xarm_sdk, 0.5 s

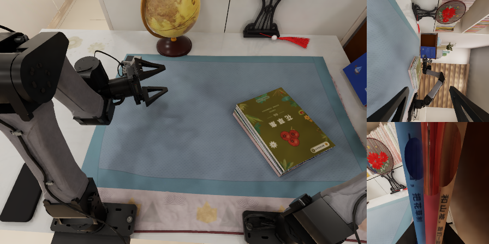R 418 -585 69, 100 -1 1, 0 -94 -35, 18. L 355 92 128, 33 -94 -2, 5 -1 100, 80. Camera -35 -2 548, 51 5 -86, 6 -100 -2
right.set_servo_cartesian([417.6, -585.2, 69.0, -88.6, -69.7, -91.8])
right.set_gripper_position(163)
left.set_servo_cartesian([354.6, 91.5, 128.2, 91.4, 2.4, 19.2])
left.set_gripper_position(738)

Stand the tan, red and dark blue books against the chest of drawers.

right.set_servo_cartesian([415.8, -587.0, 34.8, -92.8, -65.6, -88.7])
right.set_gripper_position(0)
left.set_servo_cartesian([353.9, 91.7, 125.6, 91.5, 3.1, 18.9])
left.set_gripper_position(744)
